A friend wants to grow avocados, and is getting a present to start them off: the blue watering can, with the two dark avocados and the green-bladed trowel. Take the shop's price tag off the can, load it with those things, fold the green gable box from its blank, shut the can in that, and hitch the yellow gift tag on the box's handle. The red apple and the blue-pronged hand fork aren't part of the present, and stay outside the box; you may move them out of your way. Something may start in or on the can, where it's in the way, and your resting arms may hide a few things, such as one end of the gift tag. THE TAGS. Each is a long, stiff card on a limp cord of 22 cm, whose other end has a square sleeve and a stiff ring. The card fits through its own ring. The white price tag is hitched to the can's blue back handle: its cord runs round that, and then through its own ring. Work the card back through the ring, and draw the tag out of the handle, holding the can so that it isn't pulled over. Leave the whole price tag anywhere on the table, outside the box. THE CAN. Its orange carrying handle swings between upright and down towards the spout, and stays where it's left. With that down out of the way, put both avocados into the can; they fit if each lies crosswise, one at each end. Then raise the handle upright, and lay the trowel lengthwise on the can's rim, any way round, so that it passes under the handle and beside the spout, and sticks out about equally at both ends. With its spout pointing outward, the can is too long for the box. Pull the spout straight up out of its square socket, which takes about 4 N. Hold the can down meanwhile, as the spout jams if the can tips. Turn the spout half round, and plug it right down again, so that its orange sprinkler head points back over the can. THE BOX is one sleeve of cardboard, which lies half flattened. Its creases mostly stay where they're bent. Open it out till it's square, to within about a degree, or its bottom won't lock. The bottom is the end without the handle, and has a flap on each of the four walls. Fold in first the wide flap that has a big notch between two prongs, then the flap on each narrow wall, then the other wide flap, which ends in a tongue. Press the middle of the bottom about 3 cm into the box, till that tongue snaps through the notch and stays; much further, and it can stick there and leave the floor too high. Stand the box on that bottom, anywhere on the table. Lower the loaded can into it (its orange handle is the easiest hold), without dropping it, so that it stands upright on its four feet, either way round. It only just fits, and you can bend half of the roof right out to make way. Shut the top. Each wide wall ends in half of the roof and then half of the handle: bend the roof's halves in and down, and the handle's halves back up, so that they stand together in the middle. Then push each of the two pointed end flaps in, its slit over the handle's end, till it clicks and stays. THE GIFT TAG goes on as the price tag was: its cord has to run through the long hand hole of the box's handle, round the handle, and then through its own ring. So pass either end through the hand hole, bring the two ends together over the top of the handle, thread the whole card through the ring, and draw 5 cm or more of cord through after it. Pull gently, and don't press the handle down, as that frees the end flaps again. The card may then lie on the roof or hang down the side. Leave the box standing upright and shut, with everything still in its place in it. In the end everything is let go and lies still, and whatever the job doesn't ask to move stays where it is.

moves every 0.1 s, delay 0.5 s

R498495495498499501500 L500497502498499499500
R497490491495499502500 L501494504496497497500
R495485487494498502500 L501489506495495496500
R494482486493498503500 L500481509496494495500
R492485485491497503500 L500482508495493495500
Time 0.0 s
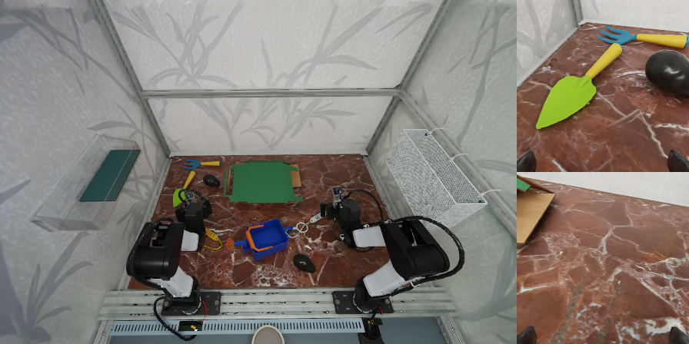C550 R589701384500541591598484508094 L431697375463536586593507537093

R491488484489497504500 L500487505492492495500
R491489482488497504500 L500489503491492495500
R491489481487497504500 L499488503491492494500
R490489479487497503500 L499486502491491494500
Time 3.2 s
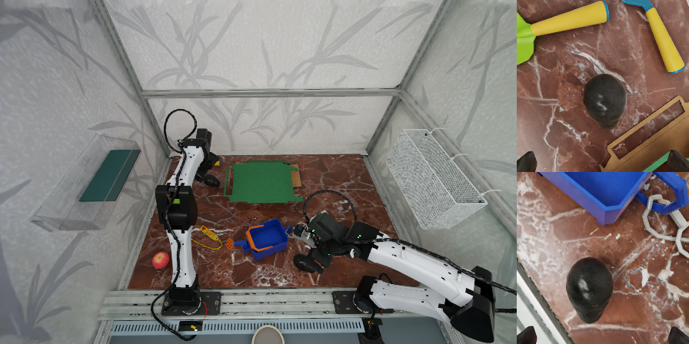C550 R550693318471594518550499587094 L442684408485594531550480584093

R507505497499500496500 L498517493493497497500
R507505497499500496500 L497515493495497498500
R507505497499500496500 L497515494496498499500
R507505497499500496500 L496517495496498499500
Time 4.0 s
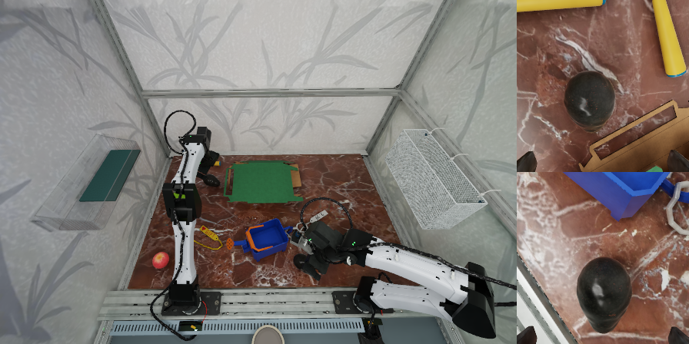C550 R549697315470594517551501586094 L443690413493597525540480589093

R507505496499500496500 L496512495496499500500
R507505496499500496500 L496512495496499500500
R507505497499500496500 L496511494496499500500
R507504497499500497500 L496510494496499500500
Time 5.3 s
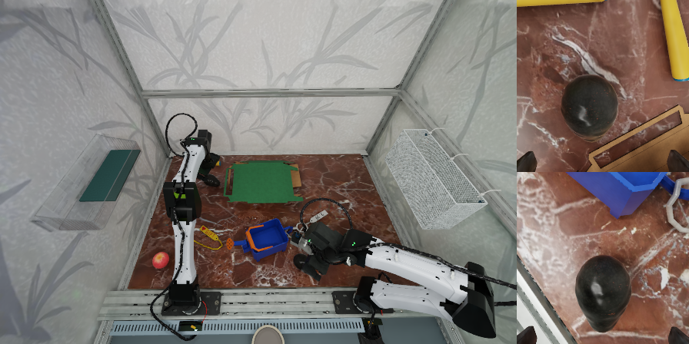C550 R549698315471594518551500586094 L443694414494597525540479589093

R502501499 L496508494496499500500
R502501499 L496508494496499500500
L496508494496499500500
L497507494496499500500
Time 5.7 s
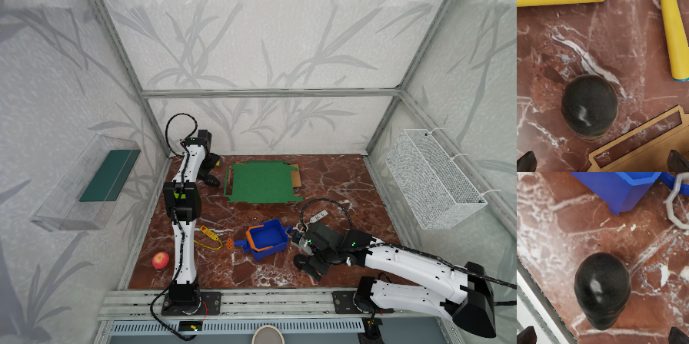C550 R550698315472594517551499586094 L443694414494597525540479589093

L499505495497499500500
L501502496
L501500497
L501499498
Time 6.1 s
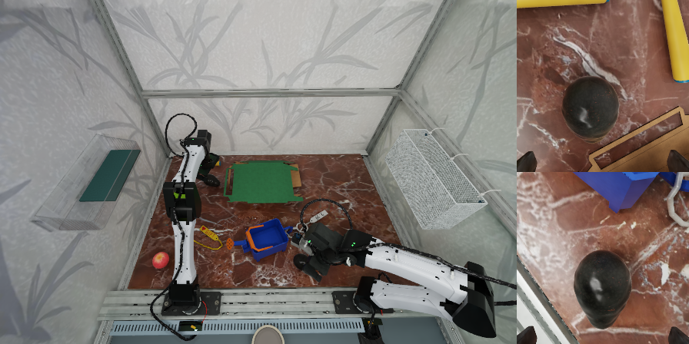C550 R550698314473595517551499586094 L443694414494597525539480590093

L501499498
L501499498
L501499498
L501499498
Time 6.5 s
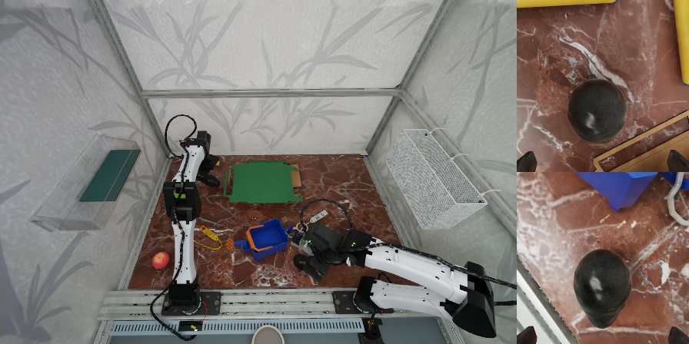C550 R550698314473595517551499586094 L442696413494597522539482590093

L501499498
L501499498
L501499498
L501499498
R496511502500501501500 L500511501
R493520503500503501500 L500520503
R492521504500504501500 L499521505
R488518506501504502500 L499519509
R486513509502504503500 L499516511
R487513509502504503500 L498515511502500500500
R489512508501503503500 L498514511
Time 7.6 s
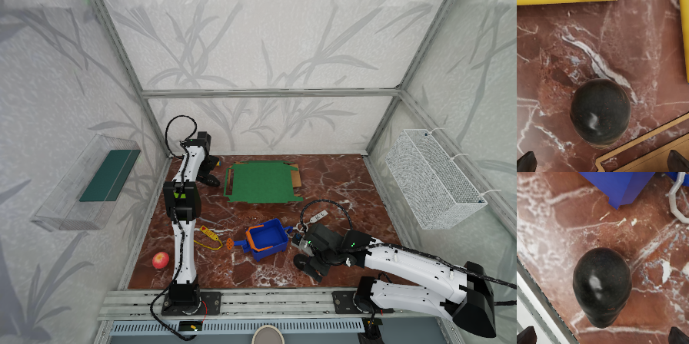C550 R551700314474595516552499586094 L442698412494598521538483591093

R491507507502502503500 L498510509
R491505506502502503500 L498505510503500500500
R492505506501501502500 L499502511504501500500
R493508505 L498503510504501500500
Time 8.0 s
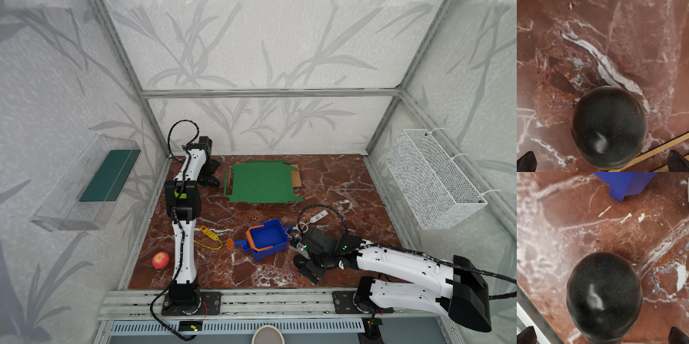C550 R550707314476596516554499584094 L442704412494598519538485591093

R494509505 L498506509503500500500
R494508504 L498508508
R494504504 L499507506
R495502504 L499505505
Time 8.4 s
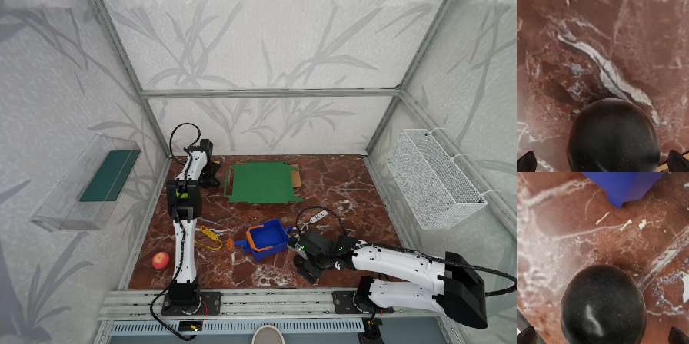C550 R548710315475595517556500583094 L442708413494598518538486591093

R496500504501501502495 L499502505502501500495
R497501503501501501495 L499500505502501500495
R497501502501501501492 L499501504502501500492
R497501502500501501492 L499500504502501500492
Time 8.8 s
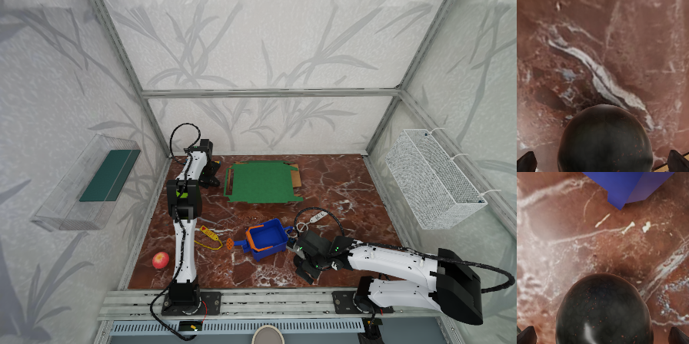C550 R547713316476595517556500583094 L442709414494598519538485591093

R497500502500500501492 L499500504502501500492
R497500503500500501492 L499498504502500500492
R497500503500500501492 L499498505502500500492
R497500502500500501492 L499498504502500500492
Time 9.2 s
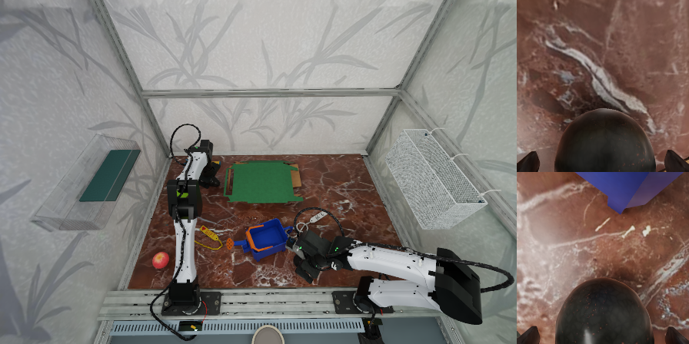C550 R547713316475595518556499583088 L442710414494598519538484591088

R497500502500500501492 L499498504502501500492
R497500502500500501492 L499498504502501500492
R497500502500500501492 L499498504502501500492
R497500502500500501492 L499498504502501500492
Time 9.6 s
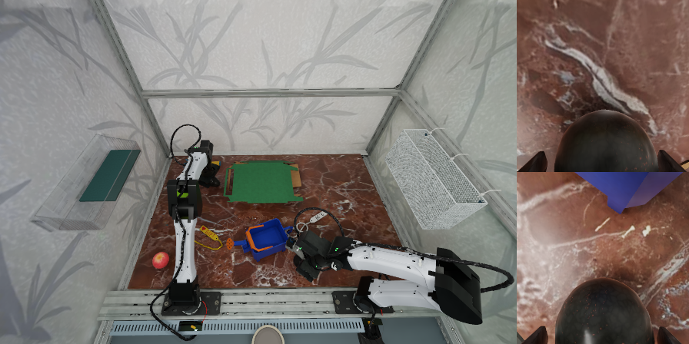C550 R547713316475595518556499583076 L442711414494598519538485591077

R497500502500500501492 L499498504502500500492
R498500502500500501492 L499498504502500500492
R498500502500500501492 L499498503501501500492
R498500501500500501492 L499498502501501500492
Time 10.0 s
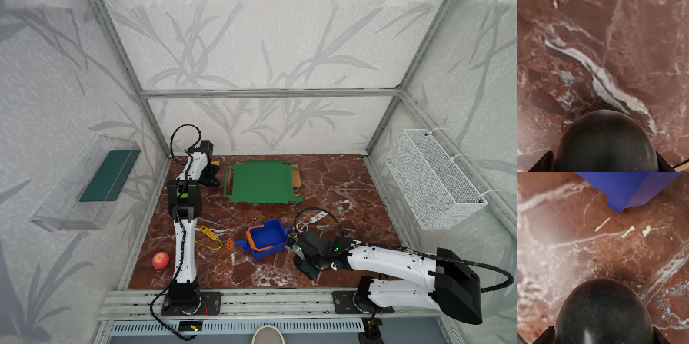C550 R547713316475595518556499583064 L442711414494598519538485591065

R498500501500500501495 L500498502501501500495
R499500500500500500495 L500498502501501500506
R499500500500500500506 L500498502
L500499502
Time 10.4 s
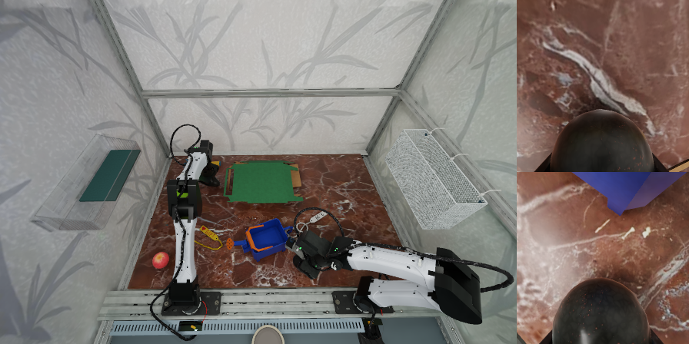C550 R547713316475595518556499583058 L441711415494598520538484591060

L500498502
L500498502
L500498502
L500498502
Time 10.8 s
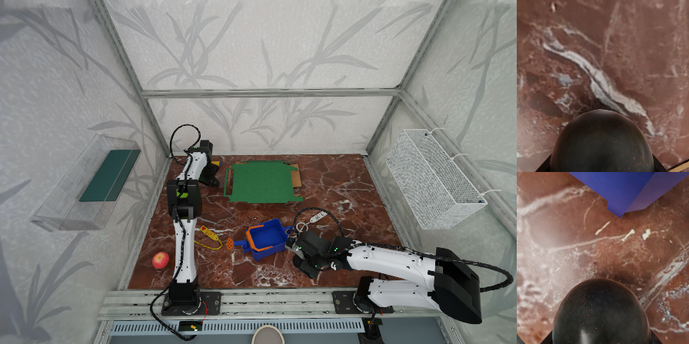C550 R546713316474595518556499583057 L441711415494598520538484591059

L500498502
L500499502
L500499502
L500498502
L500499502
L500499501
L500499501
R500485500499501500500 L500477493
R500470499499503499500 L500455484
R500454498498504498500 L502436472500501501500
R501444497498505498500 L505418464502503502500
R506460495498503497500 L504429472503503502500
R509468493497504496500 L508444468502505503500
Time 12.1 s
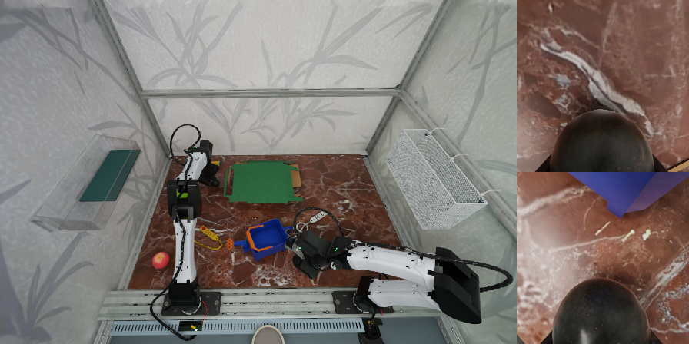C550 R546713316474595518556499583057 L441711415494598520538483591059

R510473493496505494500 L511464464499507504500
R506468496497505495500 L514475458496509505500
R497468503497508496500 L517472458498511505500
R495473506497511496500 L518468459501512506500
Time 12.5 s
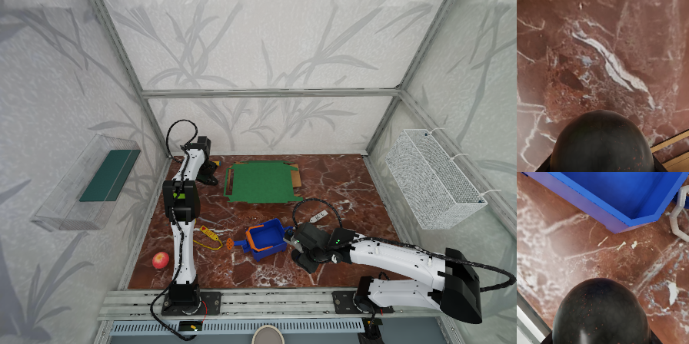C550 R543698318474595518559501580057 L441695408494598521539483591059

R494479507496511495500 L515469461502512506500
R492484510496512496500 L515471462502512507500
R489487512496513496500 L515474462502512507500
R487490515497515496500 L516477459501513507500
